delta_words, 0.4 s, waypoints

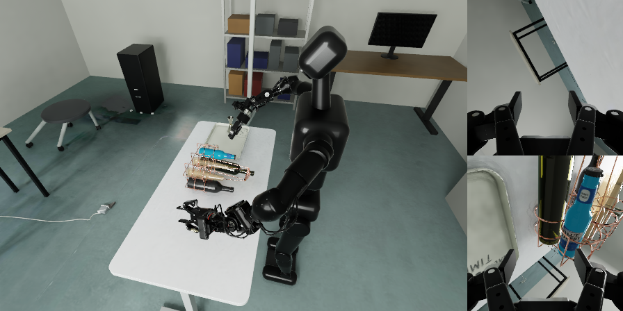R -22 868 1205, -56 63 -54, -12 -70 -70, 74. L -235 884 659, -89 30 34, 9 86 -51, 57. Camera 1020, 0 64 77, 100 0 0

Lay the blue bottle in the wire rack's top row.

R right 43 down 3 away 95 tipaway 12 cw 7 tipleft 2 open 1 L tipaway 0 close 1
